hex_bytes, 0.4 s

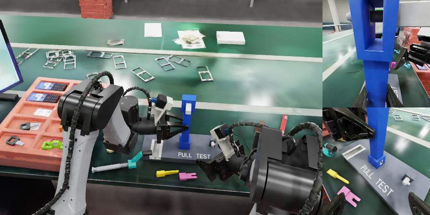R 148 651 555, -58 42 70, 77 -1 64, 93. L 72 611 642, 100 1 6, 6 0 -100, 26. Camera 730, 0 64 76, 100 0 0

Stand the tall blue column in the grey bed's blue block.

8008008008008008000008CD7EB8087F086D8D97A8
